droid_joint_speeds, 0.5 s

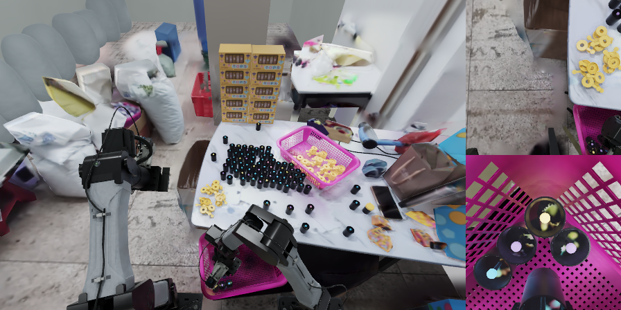R joints 56 129 58 -20 -16 -91, 140 62 -118, -23 14 -96, 55 84 -1, 27. L joints 14 76 99 -83 7 12, 276 276 318, 50 1 -87, 0 -100 0, 92. Camera -96 19 846, 68 2 -74, 3 -100 0

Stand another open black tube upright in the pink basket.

[0.02, 0.15, 0.01, 0.15, 0.00, 0.03, 0.82, 0.00, 0.00, 0.00, 0.00, 0.00, 0.00, 0.00]
